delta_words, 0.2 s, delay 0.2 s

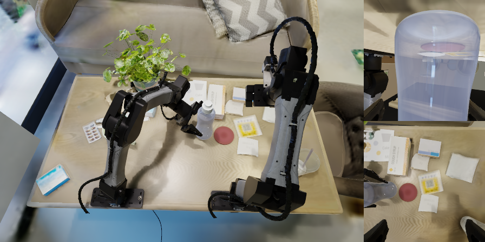R 246 604 407, 2 89 46, 100 -1 -2, 93. L 74 818 427, 78 47 -42, 44 6 90, 93. Camera 905, -2 88 48, 100 2 0

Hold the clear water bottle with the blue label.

L right 4 up 13 away 4 tipaway 3 ccw 1 tipright 1 close 6
